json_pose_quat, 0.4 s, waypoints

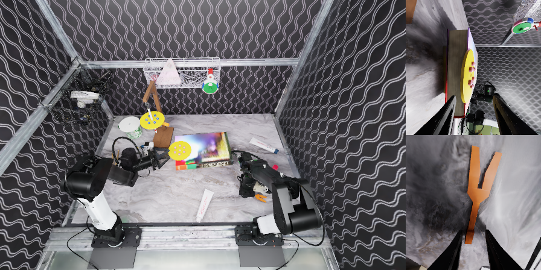R 190 -274 16, -4 0 -100, -98 20 4, 40. L 354 117 112, 48 -87 -14, 7 -12 99, 59. Camera -126 -70 867, 63 0 -78, -1 -100 -1
{"right": {"position": [0.190, -0.274, 0.016], "rotation": [0.017, 0.632, -0.774, -0.012], "gripper": 0.040}, "left": {"position": [0.354, 0.117, 0.112], "rotation": [0.634, 0.732, 0.188, 0.164], "gripper": 0.059}}

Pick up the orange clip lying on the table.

{"right": {"position": [0.198, -0.273, 0.014], "rotation": [0.002, 0.632, -0.775, -0.005]}, "left": {"position": [0.366, 0.107, 0.106], "rotation": [0.631, 0.729, 0.201, 0.172], "gripper": 0.060}}
